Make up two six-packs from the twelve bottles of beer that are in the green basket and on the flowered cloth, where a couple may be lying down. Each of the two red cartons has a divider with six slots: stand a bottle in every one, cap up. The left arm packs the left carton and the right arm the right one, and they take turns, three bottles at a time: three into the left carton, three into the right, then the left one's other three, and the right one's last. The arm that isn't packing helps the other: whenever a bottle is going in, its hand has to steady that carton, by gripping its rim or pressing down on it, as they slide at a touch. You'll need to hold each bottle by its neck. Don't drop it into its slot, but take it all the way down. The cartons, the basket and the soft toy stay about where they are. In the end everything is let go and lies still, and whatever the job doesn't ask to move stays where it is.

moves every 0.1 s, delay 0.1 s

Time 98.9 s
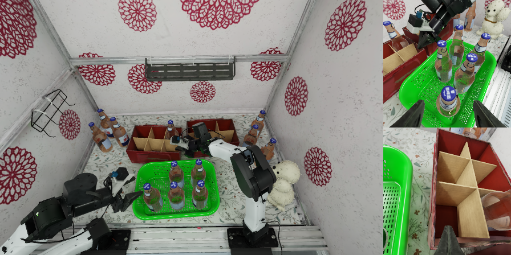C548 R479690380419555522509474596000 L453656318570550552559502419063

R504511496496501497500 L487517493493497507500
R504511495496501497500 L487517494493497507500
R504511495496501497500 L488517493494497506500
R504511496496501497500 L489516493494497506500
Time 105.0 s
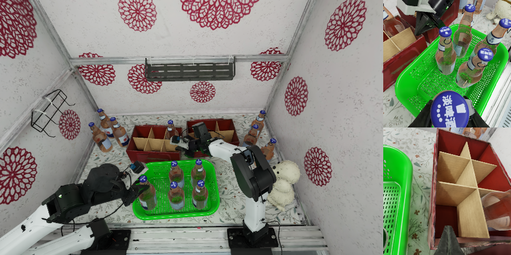C548 R479690380419555522509474596000 L457663323559565548563500422038

R504511495496501497500 L510415511517500481490
R504511496496501497500 L512416510518501480490
R504511496496501497500 L512424508519502479490
R504511496496501497500 L510414510518501481490
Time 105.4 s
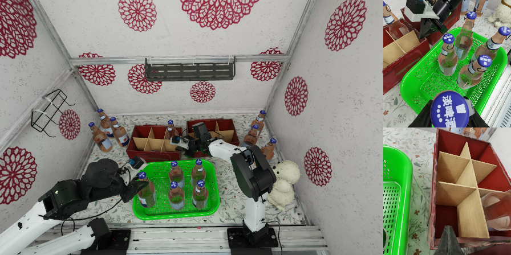C548 R479690380419555522509474596000 L457659324558566548564500423038

R504511495496501497500 L510415510518501481490
R504511496496501497500 L510416510519501480490
R504511495496501497500 L511425508519502479490
R504511496496501497500 L508420512517500482490
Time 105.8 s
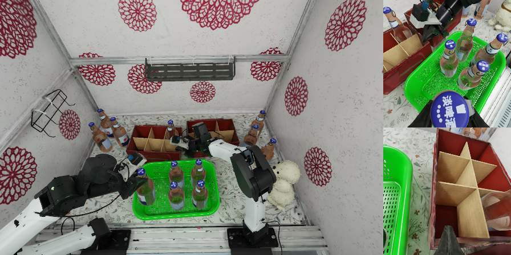C548 R479690380419555522509474596000 L457654325557566549565500424038

R504511496496501497500 L508421512517500483490
R504511496496501497500 L509422511518500482490
R504511496496501497500 L510429507519502481490
R504511495496501497500 L507422510516500483490
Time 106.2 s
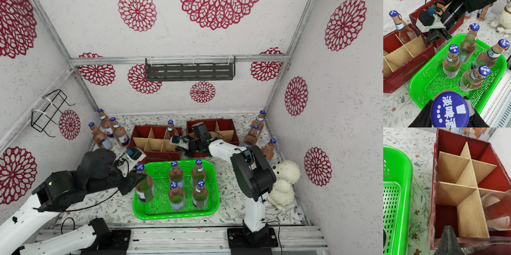C548 R479690380419555522509474596000 L457650327555567550567500426038

R504511495496501497500 L508423510516500483490
R504511496496501497500 L508424510517501483490
R504511496496501497500 L508419514518499483490
R504511495496501497500 L507426512517500484490
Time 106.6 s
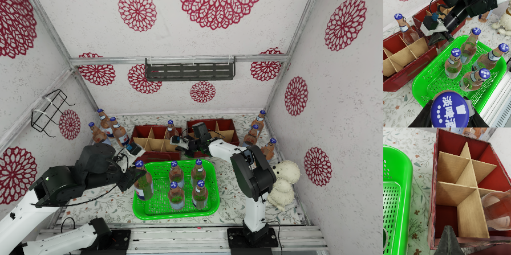C548 R479690380419555522509474596000 L456646329553569550569500427038

R504511496496501497500 L508429511517500484490
R504511496496501497500 L506423514517499484490
R504511495496501497500 L505427512516499484490
R504511496496501497500 L507414521518498483490
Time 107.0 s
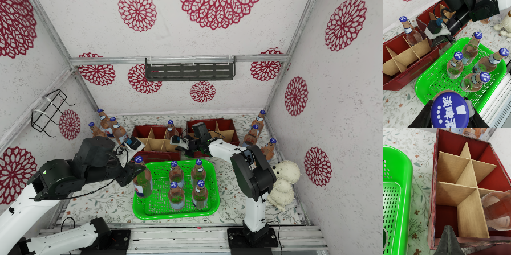C548 R479690380419555522509474596000 L456641331550570551571500429038

R504511496496501497500 L508422516519499483490
R504511495496501497500 L508414521520498483490
R504511496496501497500 L508423515519499484490
R504511496496501497500 L506430511519500484490
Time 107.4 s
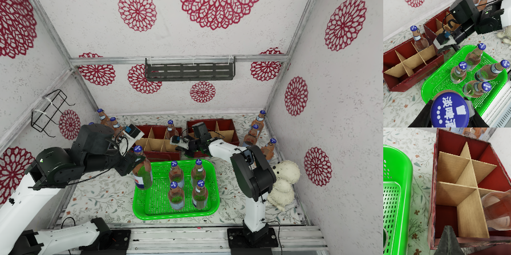C548 R479690380419555522509474596000 L457633336548569554574500433038

R504511495496501497500 L505439505519502484490
R504511495496501497500 L504444502518502484490
R504511495496501497500 L504444502518502484490
R504511496496501497500 L505443503518502484490
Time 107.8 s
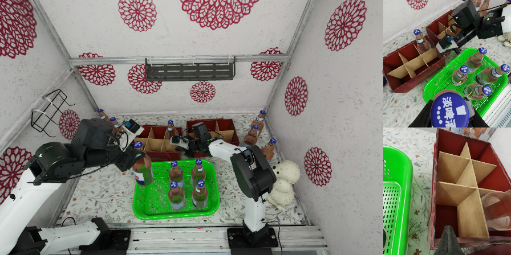C548 R479690380419555522509474596000 L457631338548569554575500434038

R504511496496501497500 L505444503518502484490
R504511496496501497500 L506448503517502485490
R504511495496501497500 L508458504515502488490
R504511496496501497500 L510472507511502491490
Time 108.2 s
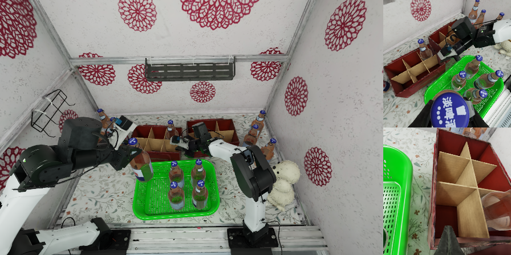C548 R479690380419555522509474596000 L455623336553561560575500434038

R504511495496501497500 L511483511508502495490
R504511496496501497500 L510488511506501496490
R504511496496501497500 L509491510504501497490
R504511496496501497500 L507493508503500497490
